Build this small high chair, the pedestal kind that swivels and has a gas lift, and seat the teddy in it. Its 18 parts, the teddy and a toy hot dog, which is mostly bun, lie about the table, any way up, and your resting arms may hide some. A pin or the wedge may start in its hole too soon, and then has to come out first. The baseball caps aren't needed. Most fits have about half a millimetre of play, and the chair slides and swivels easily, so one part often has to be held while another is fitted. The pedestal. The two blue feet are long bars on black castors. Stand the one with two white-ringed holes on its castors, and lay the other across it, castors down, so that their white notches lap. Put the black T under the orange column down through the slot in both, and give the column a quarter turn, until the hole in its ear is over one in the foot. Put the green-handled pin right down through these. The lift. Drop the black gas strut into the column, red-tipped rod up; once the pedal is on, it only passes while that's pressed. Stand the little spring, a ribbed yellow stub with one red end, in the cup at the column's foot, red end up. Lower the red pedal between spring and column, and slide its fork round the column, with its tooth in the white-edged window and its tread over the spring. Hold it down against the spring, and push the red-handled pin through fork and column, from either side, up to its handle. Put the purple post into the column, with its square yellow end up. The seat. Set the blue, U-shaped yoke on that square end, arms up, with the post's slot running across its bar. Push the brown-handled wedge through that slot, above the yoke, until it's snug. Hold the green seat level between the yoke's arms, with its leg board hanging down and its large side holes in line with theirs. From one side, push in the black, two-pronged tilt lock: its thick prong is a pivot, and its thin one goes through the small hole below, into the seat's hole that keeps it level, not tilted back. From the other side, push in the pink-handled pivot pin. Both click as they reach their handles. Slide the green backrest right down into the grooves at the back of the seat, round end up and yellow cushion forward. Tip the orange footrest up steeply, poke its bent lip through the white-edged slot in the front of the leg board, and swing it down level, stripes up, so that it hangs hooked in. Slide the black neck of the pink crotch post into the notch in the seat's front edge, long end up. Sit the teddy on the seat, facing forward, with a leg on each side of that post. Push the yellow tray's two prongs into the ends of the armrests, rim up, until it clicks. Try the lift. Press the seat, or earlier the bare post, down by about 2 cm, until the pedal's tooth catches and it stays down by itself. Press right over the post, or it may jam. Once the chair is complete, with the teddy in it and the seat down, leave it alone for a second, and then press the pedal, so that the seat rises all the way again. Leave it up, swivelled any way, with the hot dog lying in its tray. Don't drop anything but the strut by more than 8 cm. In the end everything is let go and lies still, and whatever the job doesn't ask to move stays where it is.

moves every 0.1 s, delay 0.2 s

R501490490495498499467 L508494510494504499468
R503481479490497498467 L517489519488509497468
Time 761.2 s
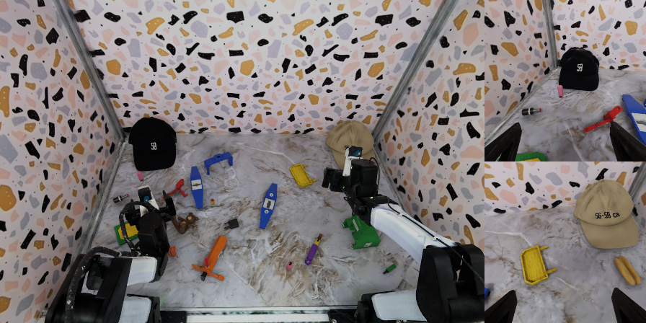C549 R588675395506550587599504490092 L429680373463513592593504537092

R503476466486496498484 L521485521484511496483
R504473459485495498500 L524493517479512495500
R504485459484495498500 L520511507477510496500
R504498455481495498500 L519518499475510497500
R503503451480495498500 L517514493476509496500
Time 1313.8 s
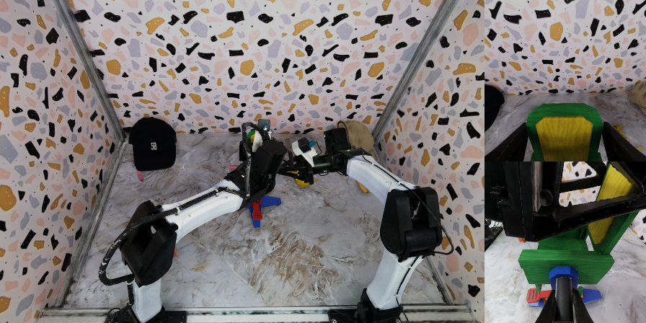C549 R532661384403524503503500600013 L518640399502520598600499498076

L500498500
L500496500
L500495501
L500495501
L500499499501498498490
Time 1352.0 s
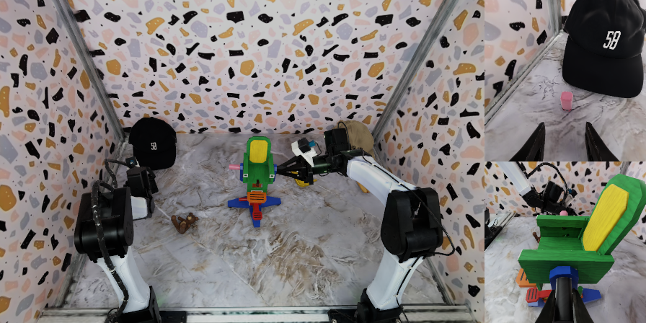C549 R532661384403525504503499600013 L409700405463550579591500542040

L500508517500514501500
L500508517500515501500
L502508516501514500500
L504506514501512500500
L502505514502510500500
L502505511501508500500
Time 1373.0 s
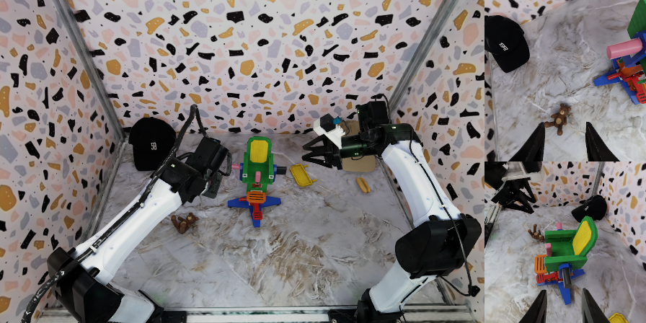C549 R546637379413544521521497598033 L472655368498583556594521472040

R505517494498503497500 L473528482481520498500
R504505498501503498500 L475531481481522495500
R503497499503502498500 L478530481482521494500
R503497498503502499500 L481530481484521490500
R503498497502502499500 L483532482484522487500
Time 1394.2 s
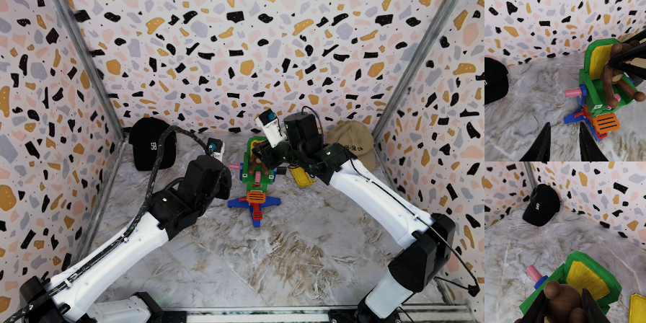C549 R515644389445555563576502565033 L490641369525548584596497474028

R499486499507500504490
R498485500507500505490
R499489499506500504490
R499491499506500504490
R498491499506500504490
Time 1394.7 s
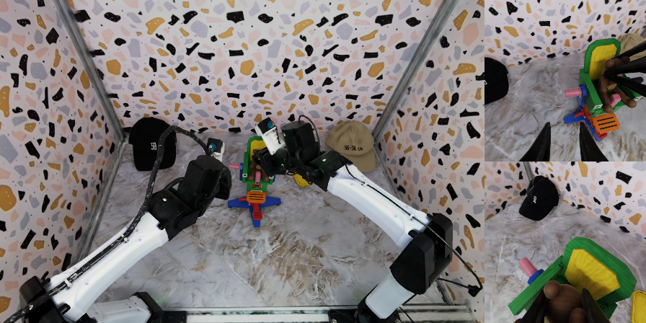C549 R515648389445554563576501565033 L490641369525548584596497474028

R498490500506500504490
R498489500506500504490
R499489500506500504490
R499492500505500503490
R499492500504500502490
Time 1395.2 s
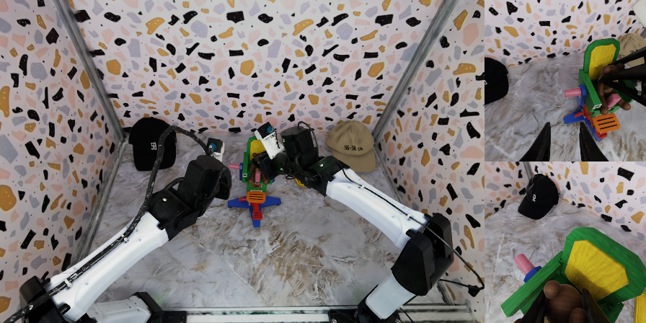C549 R514651389444553564576501565033 L490641369525548584596497474028

R500494502503500502490
R501496503503500502490
R502496504
R501498503
R501501502
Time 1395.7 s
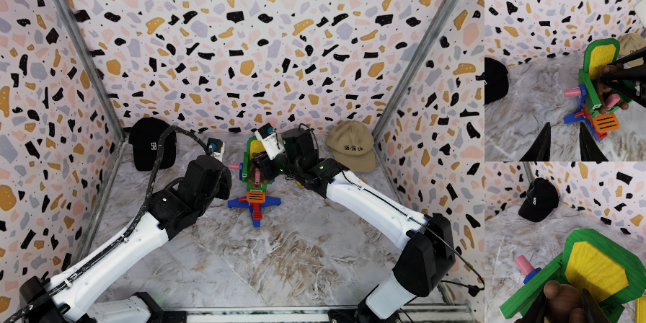C549 R514651390444550565576500565033 L490641369525548584596497474028

R502500502
R502501501
R502501501
R503501501
R502501500
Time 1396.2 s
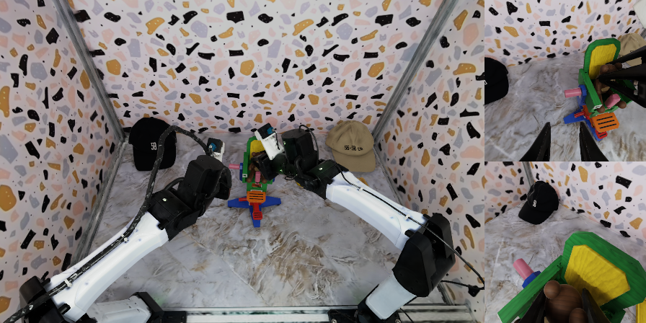C549 R514651390443549566576500565033 L490641369525548584596497474028

R502501500
R502501500
R502501500
R502501500
hold
hold
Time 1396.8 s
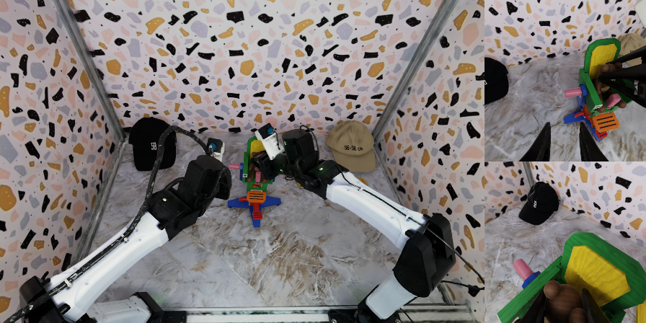C549 R514651390443548566576500566033 L490641369525548584596497474028

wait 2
R501501500499501499514
R501501500499501499513
R501500500499501499510
hold
R499497500
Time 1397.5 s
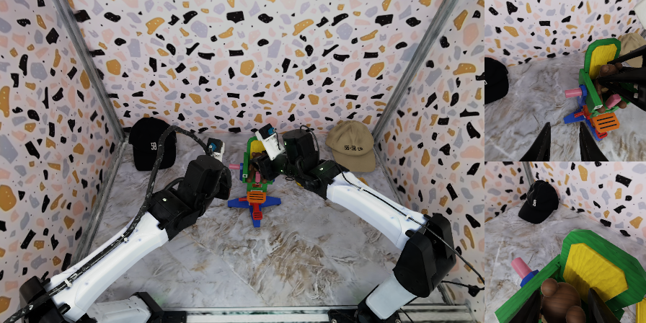C549 R515652390443550565576500565045 L490641369525548584596497474028

R498496501
R502493497 L492509492497500500500
R505489492 L484519484495500501500
R506489491 L484520483494501501500
R509486488 L483522481494501501500
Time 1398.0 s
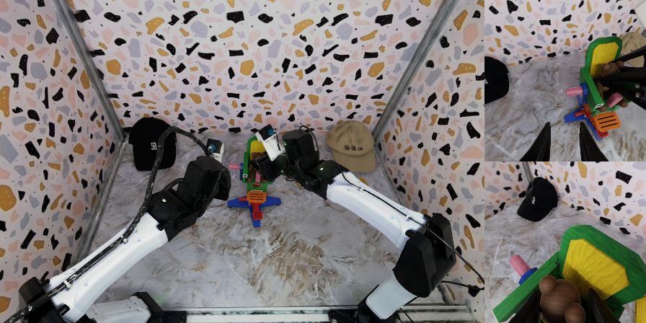C549 R515653390444551565576500565045 L487644367524549584597497474028

R511486486 L482524481494501501500
R510491487 L483525482494500501500
R516492487498500499500 L490516488496501500500
R521492486497501498500 L499506495
R532497494493505495500 L503503499
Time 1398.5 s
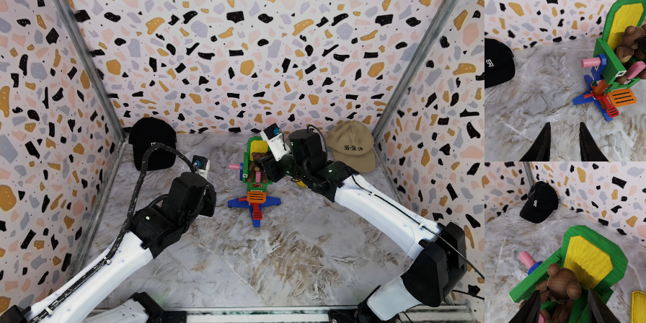C549 R518647386444549566576500565045 L478652360522555581597498476028

R539499503490508493500 L503502500
R536501507490508493500 L503502500
R534505512489509493500 L503502500
R532516515487509492500 L502502500
R528522515486508492500 L502502500
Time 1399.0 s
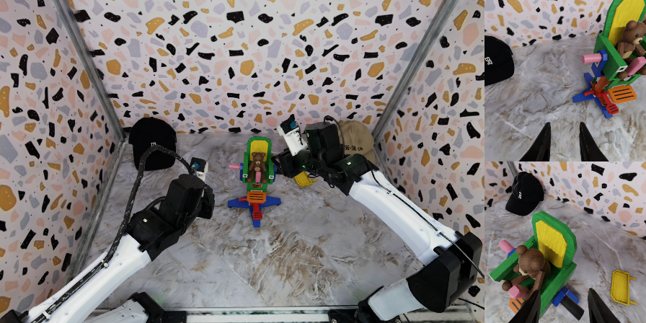C549 R533644387454558567583500556045 L479652360523555580597497475028

R529526516486509492473 L501502500
R529526516487508492473
R528525518488508493486
R527529520489508494500
R523532520489507495500
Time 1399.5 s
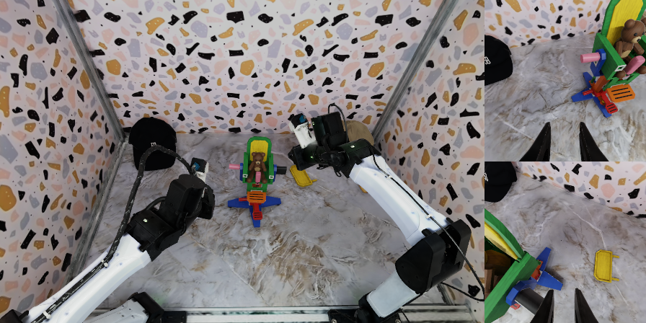C549 R545653395468572562589501545019 L479652360523555580597497474028

R521533520490507495500
R518535521492506496500
R516536521493505497500
R513535521494505498500
R510538522496504498500
